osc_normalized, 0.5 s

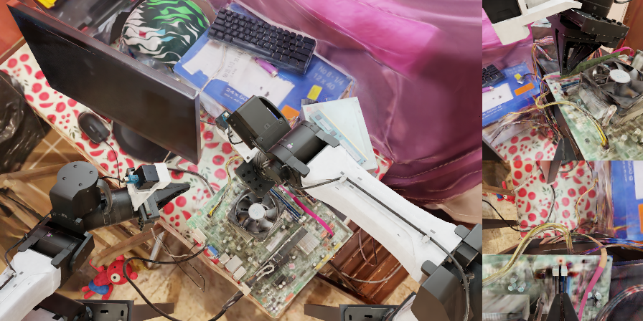R 284 -34 455, 19 20 -96, 72 -69 0, 2. L 236 98 482, 36 -88 -32, -92 -38 1, 0. Camera 55 -10 1207, 31 1 -95, 2 -100 0

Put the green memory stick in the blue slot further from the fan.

[0.014, -0.007, -0.016, -0.003, 0.004, -0.007, 1.00, 0.000, 0.000, 0.000, 0.000, 0.000, 0.000, 1.00]
